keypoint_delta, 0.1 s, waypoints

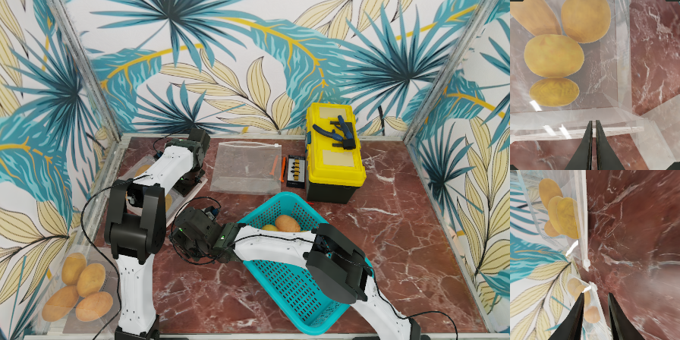R -202 793 386, -68 65 35, 56 76 -33, 29. L -207 789 563, -30 92 24, 53 -4 84, 3. Camera 875, 2 78 63, 100 -3 0

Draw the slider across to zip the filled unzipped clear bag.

R499509502508506505503498507 L501520497499506477506503484
